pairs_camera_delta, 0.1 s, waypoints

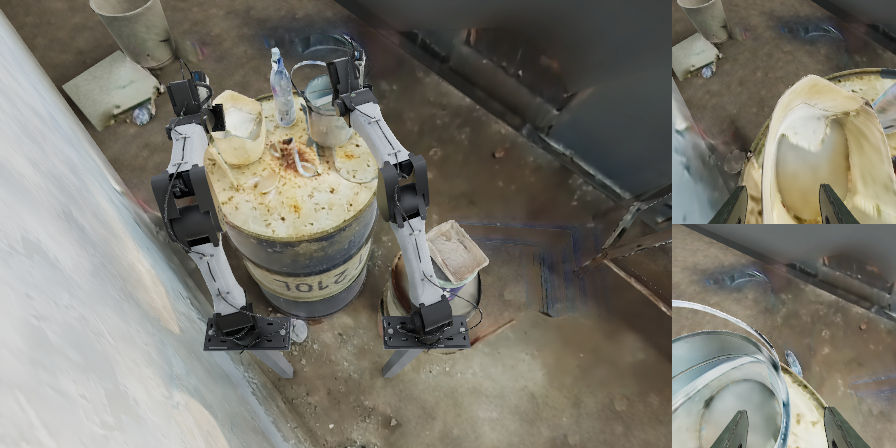R 56 -374 1075, 18 -46 87, 98 18 -10, 50. L -344 -302 1050, -7 -40 91, 100 -6 5, 49. Camera 1842, -1 -46 -89

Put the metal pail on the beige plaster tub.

R: position x=-1 y=-2 z=-4 rotation rx=+0.2 ry=-0.2 rz=+0.1 grip=-1 | L: position x=-11 y=-10 z=-7 rotation rx=+2.3 ry=-1.9 rz=-2.5 grip=+1
